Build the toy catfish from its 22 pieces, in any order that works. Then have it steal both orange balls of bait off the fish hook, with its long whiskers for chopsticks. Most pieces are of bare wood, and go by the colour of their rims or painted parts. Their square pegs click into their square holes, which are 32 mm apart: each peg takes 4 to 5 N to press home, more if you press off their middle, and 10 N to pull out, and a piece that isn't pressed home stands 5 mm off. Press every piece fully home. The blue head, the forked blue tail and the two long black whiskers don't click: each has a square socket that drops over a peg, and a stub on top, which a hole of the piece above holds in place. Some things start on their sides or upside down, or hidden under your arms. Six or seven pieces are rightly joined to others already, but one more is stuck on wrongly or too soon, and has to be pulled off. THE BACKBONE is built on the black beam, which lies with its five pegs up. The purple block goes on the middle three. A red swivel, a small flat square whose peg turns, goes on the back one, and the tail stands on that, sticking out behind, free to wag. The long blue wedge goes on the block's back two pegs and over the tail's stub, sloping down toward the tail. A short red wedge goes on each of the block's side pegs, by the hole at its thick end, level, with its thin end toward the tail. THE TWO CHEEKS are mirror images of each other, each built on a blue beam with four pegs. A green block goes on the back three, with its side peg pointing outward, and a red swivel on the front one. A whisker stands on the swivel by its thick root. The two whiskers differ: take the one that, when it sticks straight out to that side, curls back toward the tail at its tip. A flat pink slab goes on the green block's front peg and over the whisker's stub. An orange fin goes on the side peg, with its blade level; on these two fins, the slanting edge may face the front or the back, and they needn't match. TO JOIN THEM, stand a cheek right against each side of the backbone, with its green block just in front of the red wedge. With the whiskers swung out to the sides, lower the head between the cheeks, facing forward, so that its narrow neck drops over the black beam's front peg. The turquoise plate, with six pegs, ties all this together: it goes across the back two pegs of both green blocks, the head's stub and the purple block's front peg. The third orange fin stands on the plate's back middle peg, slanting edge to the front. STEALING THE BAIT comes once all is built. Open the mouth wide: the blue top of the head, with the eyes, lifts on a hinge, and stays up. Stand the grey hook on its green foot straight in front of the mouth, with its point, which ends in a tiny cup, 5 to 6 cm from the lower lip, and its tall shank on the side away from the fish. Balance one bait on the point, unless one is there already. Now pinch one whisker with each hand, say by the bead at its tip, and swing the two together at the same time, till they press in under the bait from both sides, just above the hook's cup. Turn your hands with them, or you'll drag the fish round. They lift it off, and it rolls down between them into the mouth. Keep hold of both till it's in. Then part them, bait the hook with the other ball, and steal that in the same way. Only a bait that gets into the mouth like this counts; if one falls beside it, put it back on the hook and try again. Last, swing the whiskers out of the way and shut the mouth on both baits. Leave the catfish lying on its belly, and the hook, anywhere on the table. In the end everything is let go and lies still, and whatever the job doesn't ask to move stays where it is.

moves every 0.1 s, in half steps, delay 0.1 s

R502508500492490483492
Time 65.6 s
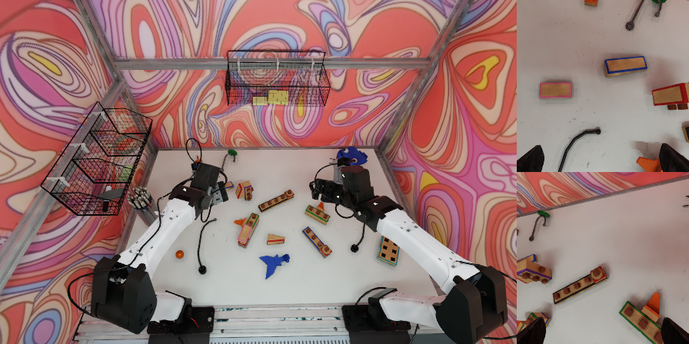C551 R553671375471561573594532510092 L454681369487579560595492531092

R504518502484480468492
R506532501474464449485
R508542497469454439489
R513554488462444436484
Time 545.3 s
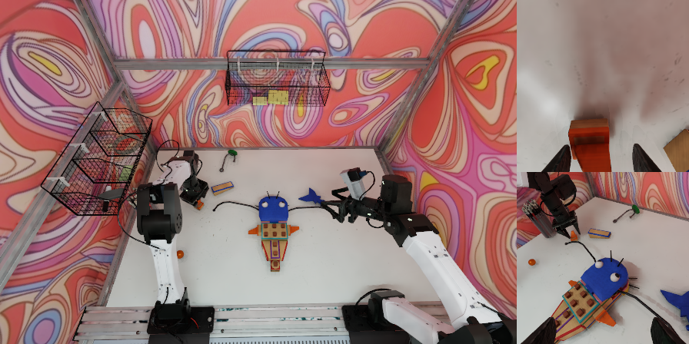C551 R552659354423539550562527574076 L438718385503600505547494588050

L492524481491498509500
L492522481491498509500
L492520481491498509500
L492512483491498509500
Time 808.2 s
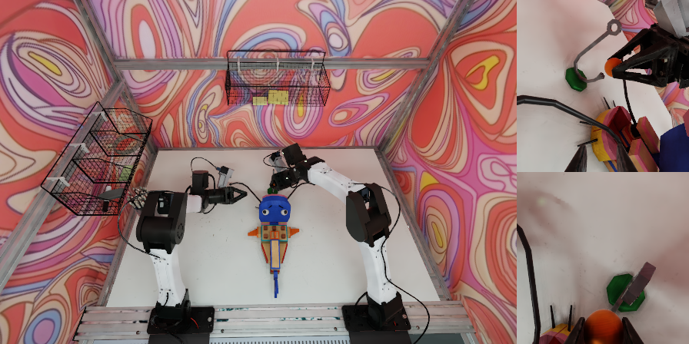C551 R514705400452583529579527555029 L487703385591529529541424449025

R496492502 L502502498
R496492502
R498492502
R496492502
R496492502
R496494502
R496494502
R496494502
R496494502
R496494502
R496496500
R496496502
R496496500
R496496500
R496496500
R496496500
R496496500
R496496500
R496496500
R498494500
R498496500
R498496500
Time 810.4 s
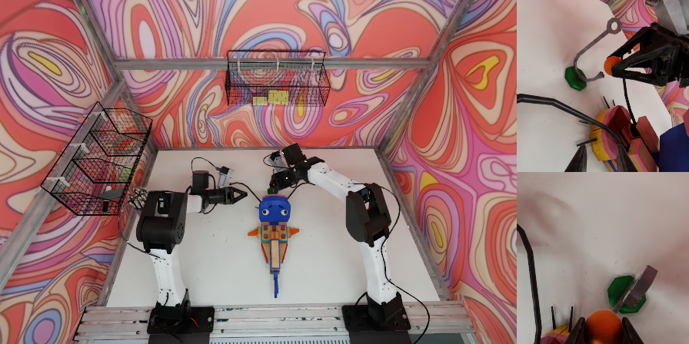C551 R513705400451583529579527556029 L487703385591529529541424450025

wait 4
R500502500
R500508502500500500500
R500512502498500498500
R502518500
R502518498
R502512500
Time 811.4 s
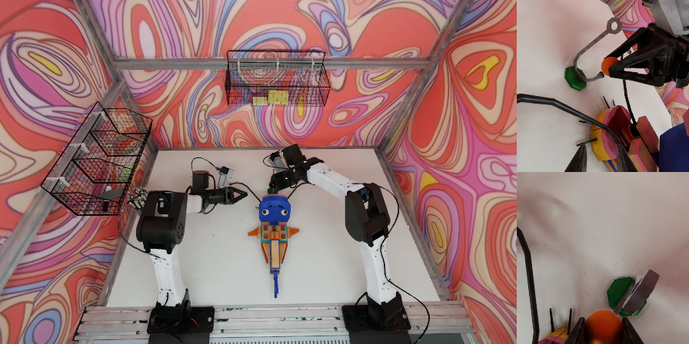C551 R513706400452583528579527555029 L487703385591529529541424450025

R502506500
R502506500
R502506500
R502506498
R502508498
R502506498
R504506498
R504508498
R504508498
R504508498
R504508498
R504508498
R504508498
R504502498
R504498498
R502492498
R502488498
R502488498
R502488498
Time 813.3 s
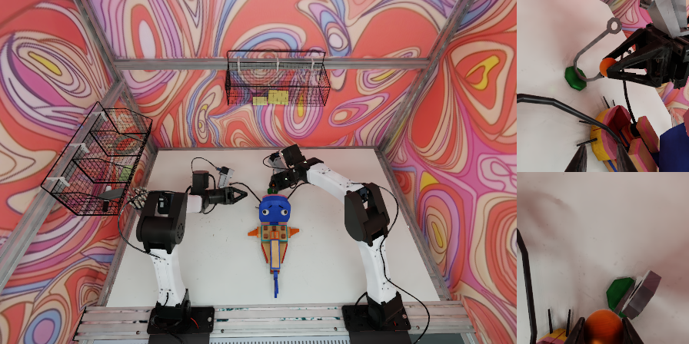C551 R513707400452583528579527556029 L487703385591529529541424450025

R502486500
R502486500
R502486500
R500486500
R500486500
R500486500
R500486500
R500486500
R500486502
R500486502
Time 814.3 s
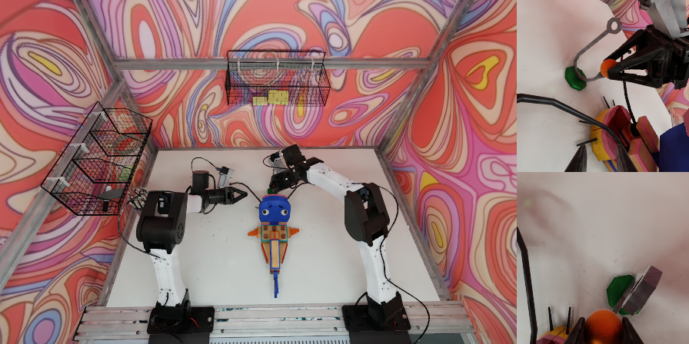C551 R513706400452583527579527555029 L487703385591529529541424450025

R500490502
R502494500
R500494500
R500492502
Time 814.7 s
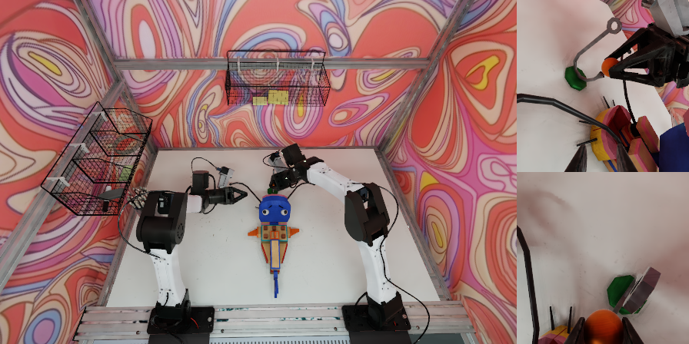C551 R513706400452583527579527555029 L487703385591529529541424450025

R500492502
R500492502
R500492502
R500494502
R500494502
R500494500
R500494502
R500500502
R500504504
R500508504500500500500
R500510502
R500512502498500498500
R500514502
R500514502
R502514500
R502512500
R502510500
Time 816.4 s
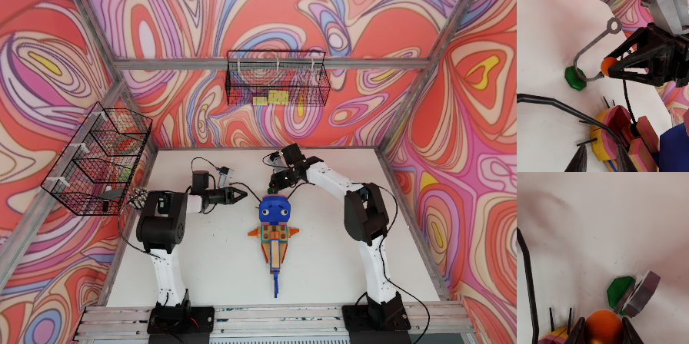C551 R513706400452584527579527555029 L487703385591529529541424450025

R502510500
R502508500
R502506502
R502506500
R502506502
R502506502
R502508500
R502506502
R502508500
R502508500
R502508500
R502502500
R502498498
R502498498
hold
